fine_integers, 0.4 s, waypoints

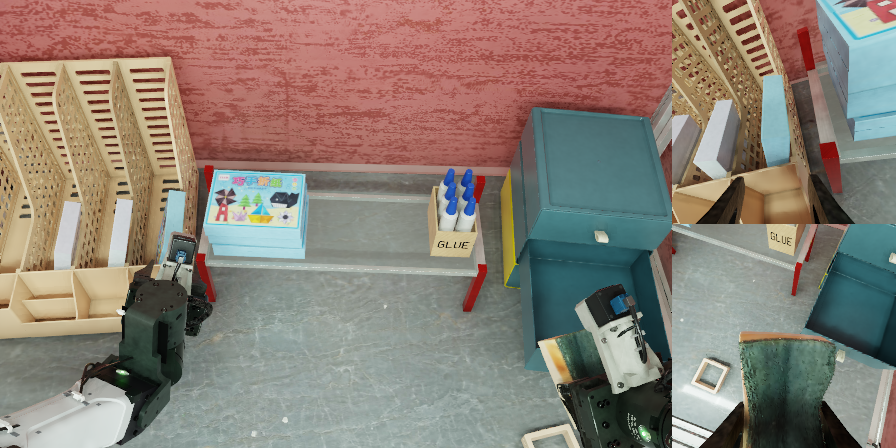R 231 -286 288, 56 19 -81, 34 -94 2, 48. L 445 213 138, 92 15 -35, 2 -94 -34, 48. Camera -22 -14 925, 58 -1 -82, 2 -100 2
23076,-28639,28811,-28616,-5102,-9320,4756,44540,21324,13783,-23478,2543,-15785,4818

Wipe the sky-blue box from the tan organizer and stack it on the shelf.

22168,-28768,28300,-28753,-4670,-8775,432,45143,21712,14270,-23284,2345,-15821,4836
